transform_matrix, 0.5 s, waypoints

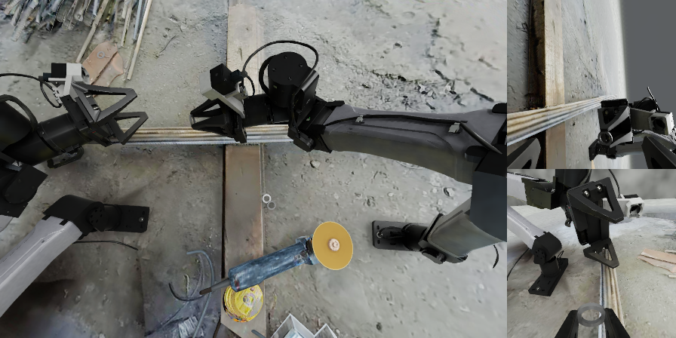R 216 127 193, -18 98 -7, 98 17 -8, 24. L 231 249 205, 58 -77 -26, 0 -32 95, 91. Camera 61 0 564, 17 3 -99, 6 -100 -3
right matrix: 0.061 0.982 -0.176 0.216 0.086 0.171 0.982 0.127 0.994 -0.075 -0.074 0.193; gripper: 0.024
left matrix: 0.816 -0.005 0.579 0.231 0.548 -0.316 -0.775 0.249 0.186 0.949 -0.255 0.205; gripper: 0.091

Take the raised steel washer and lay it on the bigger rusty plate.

right matrix: 0.018 0.980 -0.198 0.208 0.022 0.198 0.980 0.133 1.000 -0.022 -0.017 0.215; gripper: 0.017
left matrix: 0.937 -0.022 0.348 0.197 0.346 -0.066 -0.936 0.191 0.044 0.998 -0.055 0.238; gripper: 0.092
